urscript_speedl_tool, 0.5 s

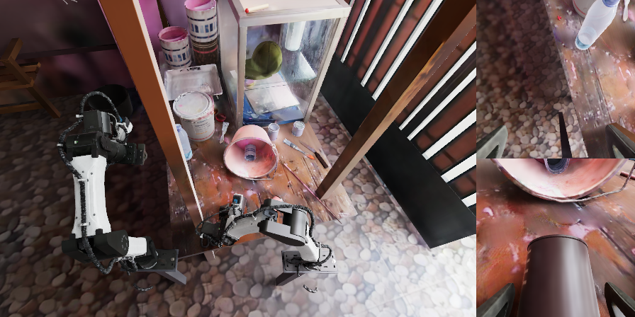R 17 947 379, 22 50 84, 97 -4 -23, 86. L -359 669 456, 3 88 48, 100 -1 -4, 93. Camera 973, 1 83 56, 100 -2 0

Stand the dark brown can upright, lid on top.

speedl(in_tool([-0.002, 0.001, 0.001, 0.00, -0.01, 0.01]), a=5) # right
rq_move(48) # right
speedl(in_tool([0.000, 0.000, 0.000, 0.00, 0.00, 0.00]), a=5) # left
rq_move(1) # left
